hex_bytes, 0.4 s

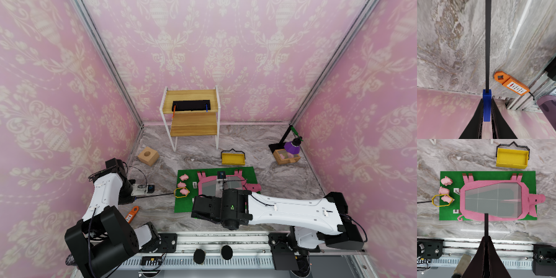R 50 605 176, -2 89 46, 100 0 4, 6. L -370 711 221, -14 99 -1, 18 2 -98, 14. Camera 797, 0 77 63, 100 0 0

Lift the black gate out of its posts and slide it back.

800800800800800800FFF7F38036E1800800800FFF
